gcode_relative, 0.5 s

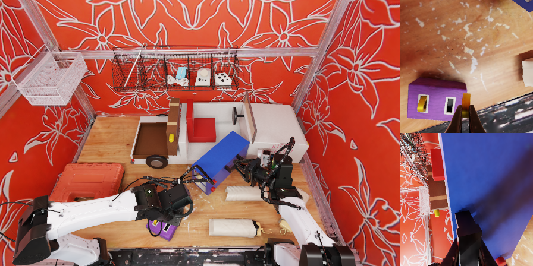R 303 -190 179, 62 73 -29, -20 -20 -96, 21. L 135 48 107, 22 -15 -96, -30 -95 8, 9. Camera -127 -54 874, 65 1 -76, 0 -100 -1

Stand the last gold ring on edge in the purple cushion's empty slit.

T1 G91 G1 X0.0 Y0.0 Z0.0 A0.0 B0.0 C0.0 S0.0
T2 G91 G1 X-3.2 Y1.0 Z-2.9 A4.3 B2.3 C-3.3 S0.0
